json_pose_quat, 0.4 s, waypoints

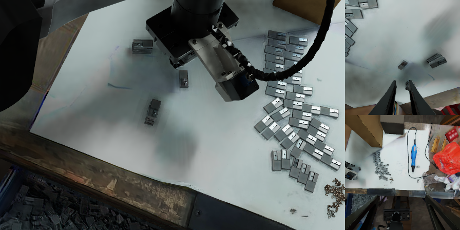R 274 -354 312, 46 -1 -89, -1 -100 1, 93. L 376 -6 56, 0 -5 -100, -81 59 -3, 27. Camera 1 -1 699, 41 -2 -91, 29 -95 15
{"right": {"position": [0.274, -0.354, 0.312], "rotation": [0.004, 0.971, -0.004, 0.237], "gripper": 0.093}, "left": {"position": [0.376, -0.006, 0.056], "rotation": [0.009, 0.453, -0.891, 0.022], "gripper": 0.027}}

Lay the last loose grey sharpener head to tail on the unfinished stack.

{"right": {"position": [0.274, -0.354, 0.313]}, "left": {"position": [0.367, -0.018, 0.033], "rotation": [0.007, 0.220, -0.976, 0.000], "gripper": 0.028}}
